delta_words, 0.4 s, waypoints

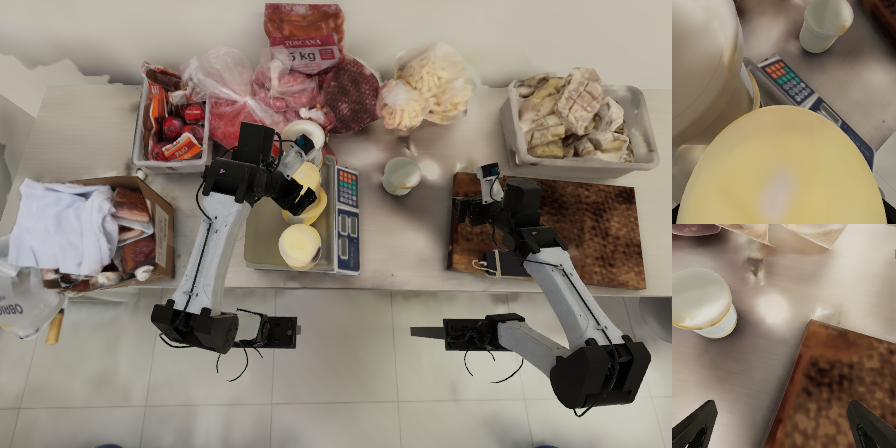R 354 795 325, -15 72 68, 98 0 22, 94. L -93 694 313, 41 86 31, 71 -8 -70, 95. Camera 954, -1 95 30, 100 1 0

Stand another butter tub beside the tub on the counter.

R right 3 down 4 near 8 tipnear 1 open 1 L right 2 down 6 away 1 tipright 1 close 16
